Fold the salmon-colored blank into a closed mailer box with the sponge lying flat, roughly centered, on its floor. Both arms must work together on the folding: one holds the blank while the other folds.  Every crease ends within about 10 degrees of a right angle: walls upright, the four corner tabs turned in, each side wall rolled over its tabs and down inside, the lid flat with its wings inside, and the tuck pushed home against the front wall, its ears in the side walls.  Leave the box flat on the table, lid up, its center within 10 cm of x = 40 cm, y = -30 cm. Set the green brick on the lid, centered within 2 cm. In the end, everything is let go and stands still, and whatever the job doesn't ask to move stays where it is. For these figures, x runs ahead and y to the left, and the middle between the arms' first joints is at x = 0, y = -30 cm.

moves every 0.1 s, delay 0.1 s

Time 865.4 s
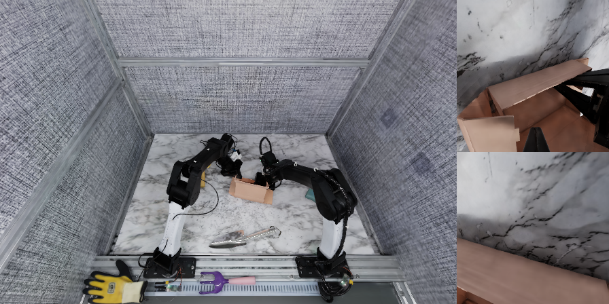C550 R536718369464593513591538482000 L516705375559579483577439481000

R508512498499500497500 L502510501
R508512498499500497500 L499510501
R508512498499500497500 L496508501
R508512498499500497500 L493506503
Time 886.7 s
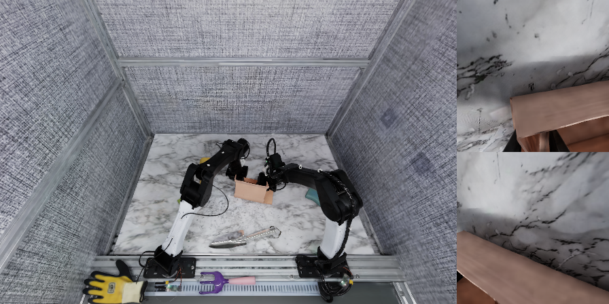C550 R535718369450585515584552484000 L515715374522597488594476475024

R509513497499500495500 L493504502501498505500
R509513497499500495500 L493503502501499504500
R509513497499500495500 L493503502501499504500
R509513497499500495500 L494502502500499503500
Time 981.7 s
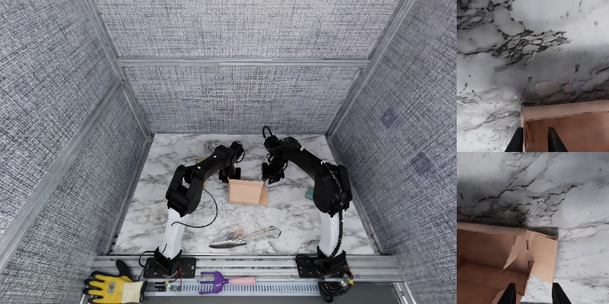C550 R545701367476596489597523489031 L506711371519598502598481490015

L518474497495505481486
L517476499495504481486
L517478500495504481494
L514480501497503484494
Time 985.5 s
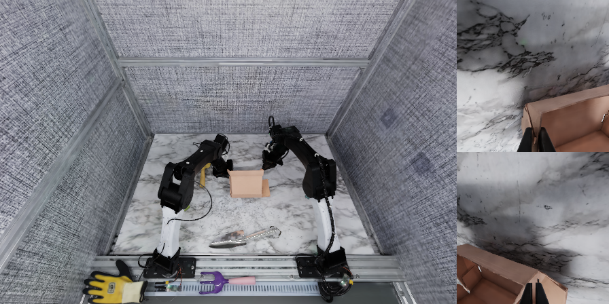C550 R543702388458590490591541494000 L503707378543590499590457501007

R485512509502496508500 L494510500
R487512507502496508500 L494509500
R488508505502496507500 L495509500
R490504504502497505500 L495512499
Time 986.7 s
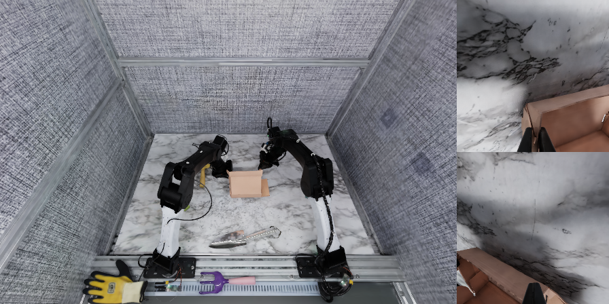C550 R540707390452587490587548497000 L502709379543590501590457501007

R499496501 L496514497497499502494
R500496501 L496512498498499502494
R500496501 L497509499
R500496501 L498509499
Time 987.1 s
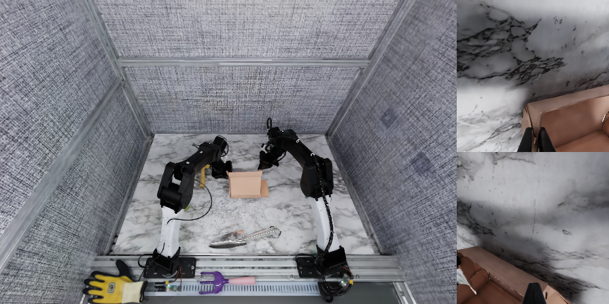C550 R539707391451587490587549498000 L501711379542591501591458502007

R500497500 L499507499
R500498500 L500505499
L500505499
L500505499
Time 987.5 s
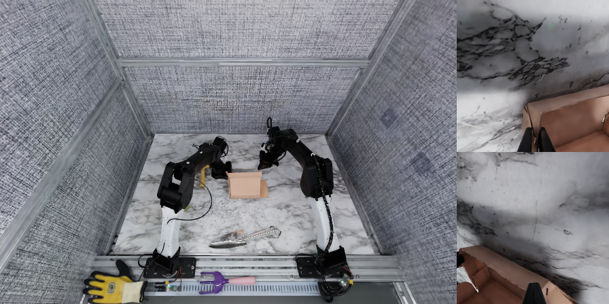C550 R539707391451587490587549498000 L501711379542591500591458502007

L500505500
L500505500
L500505499
L500504499
L500504500
L500504500
L500504499
L500504500
L500504499
L500504499
L500504499499500501528
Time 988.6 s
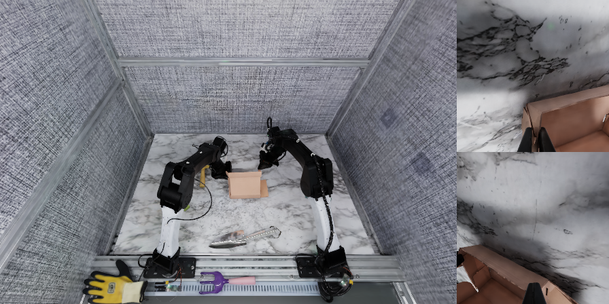C550 R539707391451587490587549498000 L501711379543591500590457502007

L500504499499500501528
L500503499499500501521
L501491500
L502485501503500499500
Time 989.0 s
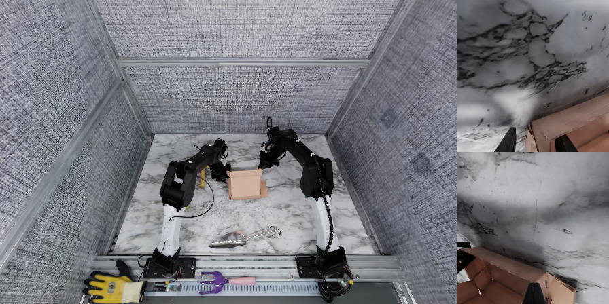C550 R539707391451587490587549498000 L501716378541591497591459504034

L502485501503500499500
L501486501503500499500
L501486502
L501487501
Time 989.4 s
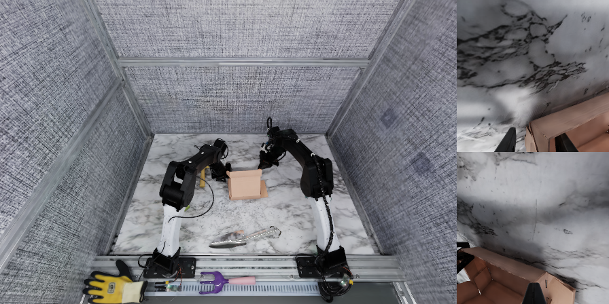C550 R539707391451587490587549498000 L500714379541591499591459504034

L501492500
L500497499
hold
L501501495501500506500
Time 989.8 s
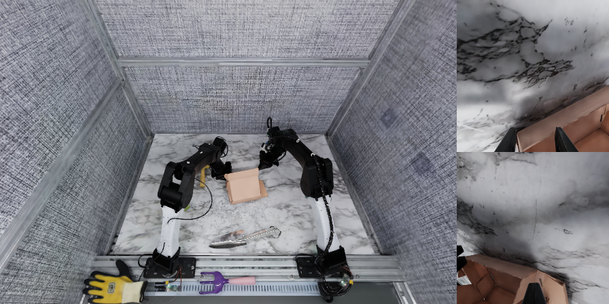C550 R539707391451587490587549498000 L501712379541591500591459503034

L503500492503500512500
L503501489505500517500
L505500488506500519500
L500503490506499519500
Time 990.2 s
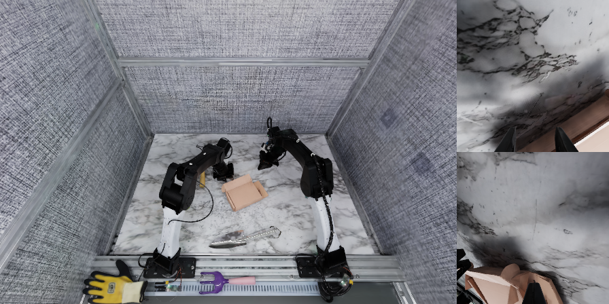C550 R539707391451587490587549498000 L503712376530595503595470500034

L496506492505498519500
L493507495504497517500
L493507495504498516500
L494508495505498516500
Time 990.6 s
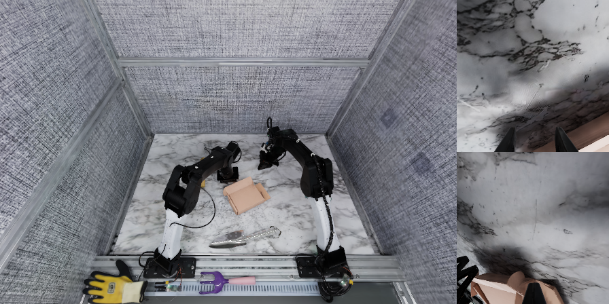C550 R539707391451587490587549498000 L503713373515599508599485500034

L495508495505498516500
L496507497503499512500
L495507498501499508500
L494507500500499505500
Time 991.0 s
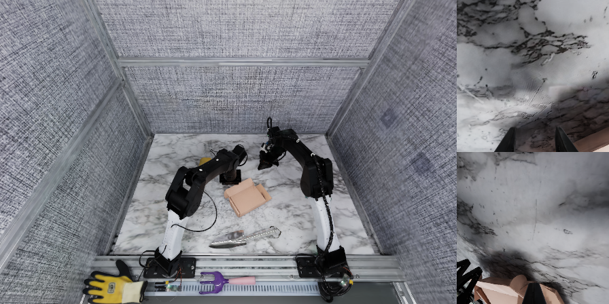C550 R539707391451587490587549498000 L503713371504599512600496499034

L496507501500499504500
L496506501500499503500
L497506501500499503500
L498506501
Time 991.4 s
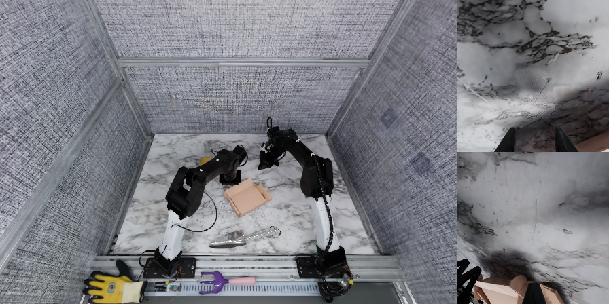C550 R539707391451587490587549498000 L502713372503599513600497500034

L498506500
L499506500
L500506500
L500506499
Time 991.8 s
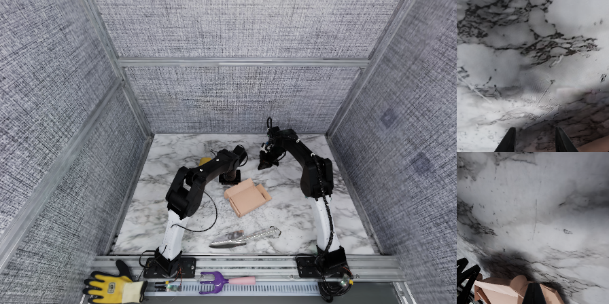C550 R539707391451587490587549498000 L501714372501599513600499500034

L501503500
hold
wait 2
R502501488501492503500 L498496505501504496500
R503503475501484505500 L495491509502507493500
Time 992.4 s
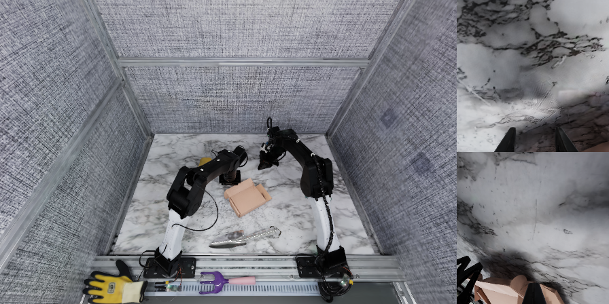C550 R540707390451587490587549498000 L501715372501599512600499500034

R504503464502477508500 L494488509504512487500
R501499461504474511500 L492484508505516482500
R500497462505472513500 L492478503507519479500
R500497463505472514500 L498470503510521476500
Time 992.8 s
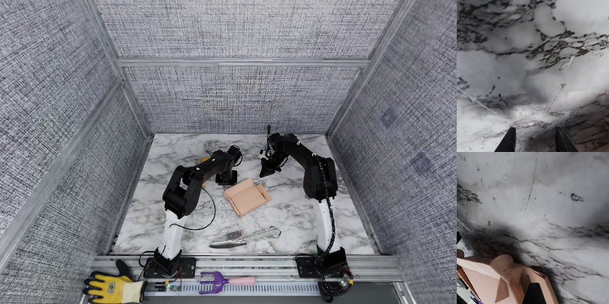C550 R542710378451585478584552517000 L497715372511599511599490491034

R499503469504475513500 L503469501512523474500
R498510471503479511500 L505471499512524474500
R497515479502486509500 L504473498512524474500
R496517484501491507500 L504473498512524474500
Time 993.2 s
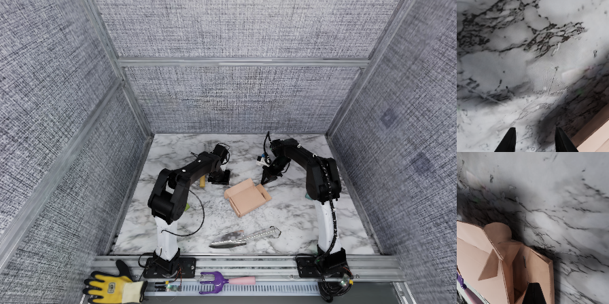C550 R543714369450581470574558534000 L495711371533594512592471474034

R495513492502495506500 L505472496513525473500
R494510496502497505500 L506471495513525473500
R495509498501498505500 L508473491513525473505
R496510498500499504500 L510474488514525472505
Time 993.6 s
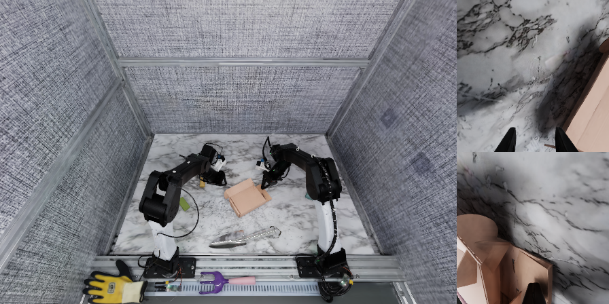C550 R543717368449581470572559537000 L493708369553584508578455457036

R497510497499499503500 L513477485514525472500
R498509497 L515479485514524472500
R499509497 L514479491513518477500
R499509497 L513481492511514481500
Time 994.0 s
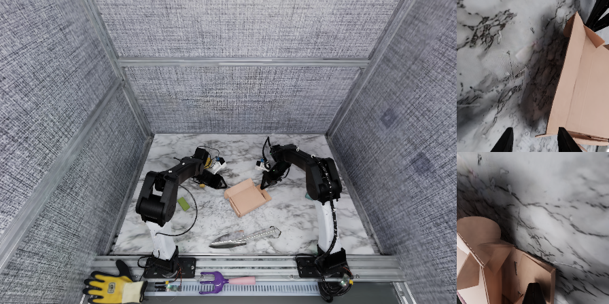C550 R542717368448580470571560537000 L495707365570572501558444441038

R499509497 L511485492509511485500
R500509497 L510487491508509486500
R500509497 L509489491507508487500
R501508498 L509489491507508487500
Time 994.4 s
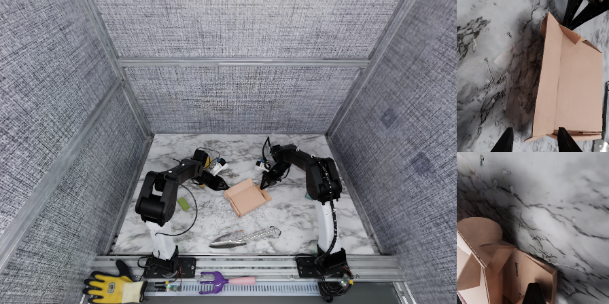C550 R541718368446579470569562537000 L497707363575566498550442436038

R501508498 L508488492507507488500
R502508498 L507488494506506489500
R502508498 L506488496506505491500
R502508498 L505487497506504492500
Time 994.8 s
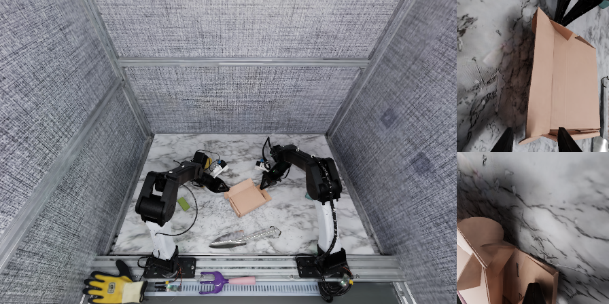C550 R541718368446579470569562538000 L498707362577564497546441434038

R502507498 L505487497505504492500
R502507498 L505487497505504492500
R502507498 L505487497504504492500
R502507498 L504488497504503493500
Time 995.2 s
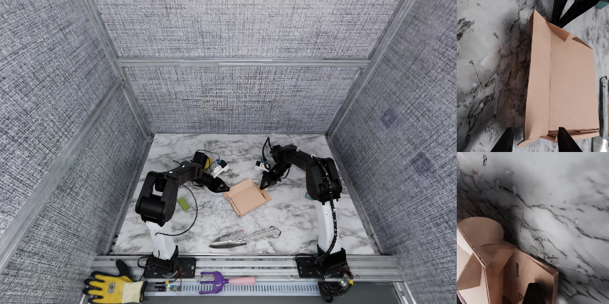C550 R541718368446579470569562538000 L499706361579562496543441432038

R502507498 L502489499503502495500
R502507498 L501492500503501497500
R502507498 L500495502
R502507498 L499498502
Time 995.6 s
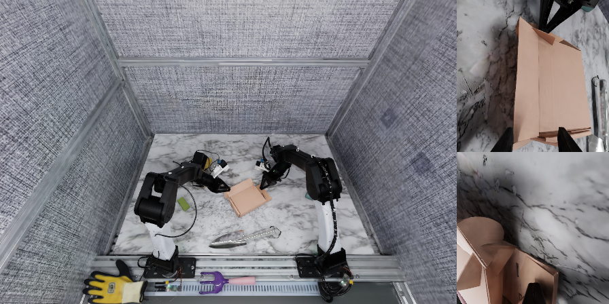C550 R541718368446579470569562538000 L500704361581558496539441429038

R502507498
R502507498
R502507498
R502507498
R502507498
R502507498 L505504504
R502507498 L510507508
R502507498 L516510508
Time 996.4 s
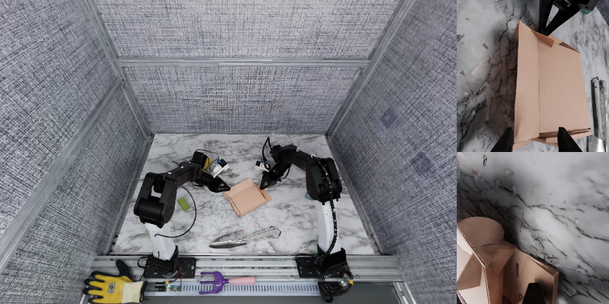C550 R541718368446579470569562538000 L500703361582558497539442429038

R502507498 L520514509
R502507498 L524518506
R502507498 L524519506
R502507498 L518511503
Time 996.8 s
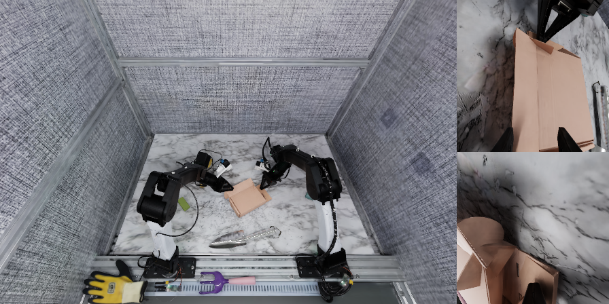C550 R541718368446578470569562538000 L505705362582556496537441428038

R502507498 L512504500498498503500
R502507498 L507497500498498503500
R502507498 L505491500499498503500
R502507498 L504484500500499503488
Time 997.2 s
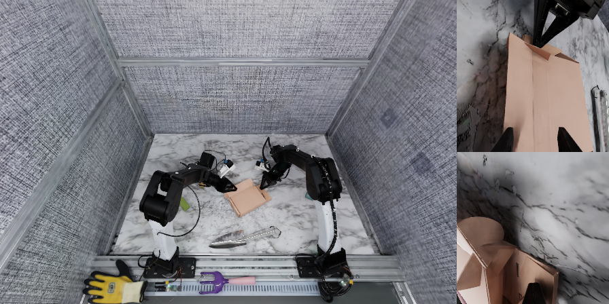C550 R541718368446578470569562538000 L508705361582556496538440429038

R502507498 L505477500500499503488
R502507498 L506476499501499503484
R502507498 L506478496501499504490
R502507498 L506481493502499505487
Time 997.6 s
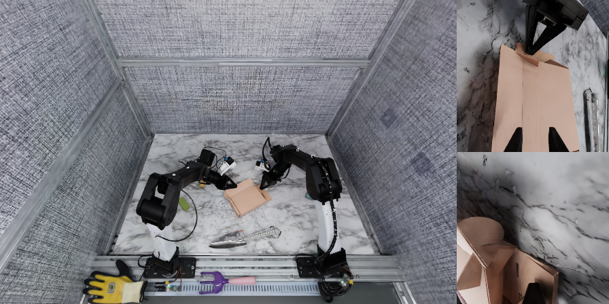C550 R541718368446578470569562538000 L508698361583556497537441428018

R502507498 L506482493503499506492
R502507498 L507482492507498508494
R502507498 L508482492510498509500
R502507498 L508482490514498511500
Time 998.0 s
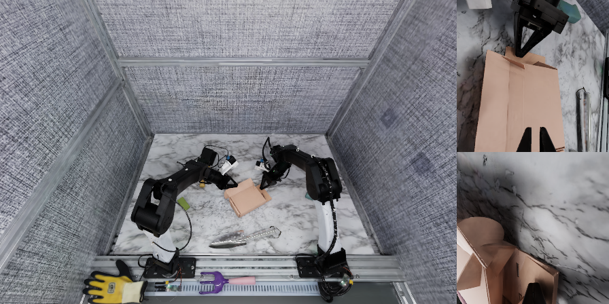C550 R541718368446578470569562538000 L511691358581559500538448424005

R502507498 L507486489515497512500
R502507498 L506491487516496514500
R502507498 L506494488517495515500
R502507498 L503499495512495512500
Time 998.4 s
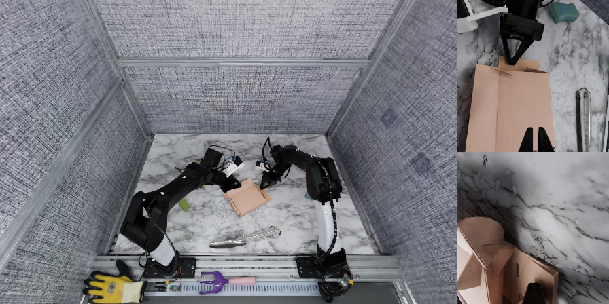C550 R541718368446578470569562538000 L514684352575565509540465415005

R502507498 L499503503508494509500
R502507498 L496507508503494506500
R502507498 L497508508501495505500
R502507498 L498507506501496503500
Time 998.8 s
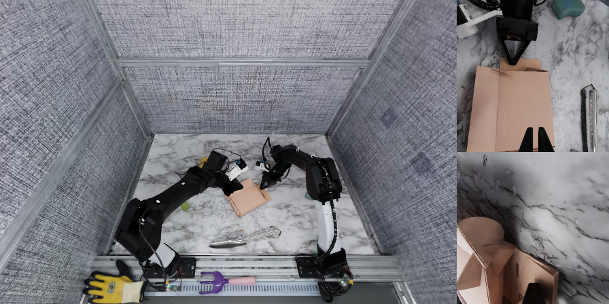C550 R541718368446578470569562538000 L514683351572568514542473414005

R502507498 L499506505501496503500
R502507498 L499506504500497502500
R502507498 L500503504
R502507498 L501502503
